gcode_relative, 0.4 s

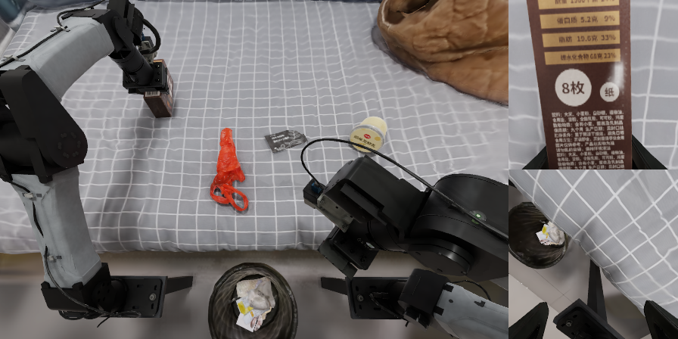R 120 -166 668, 10 10 -99, 75 -66 1, 92. L 534 292 621, 29 3 -96, 7 -100 -1, 57. Camera 57 -3 1113, 41 1 -91, 0 -100 -1

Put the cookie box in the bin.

T1 G91 G1 X-0.1 Y-0.3 Z-0.1 A0.0 B0.0 C0.0 S91.9
T2 G91 G1 X0.3 Y0.2 Z0.5 A0.0 B0.0 C0.0 S56.7
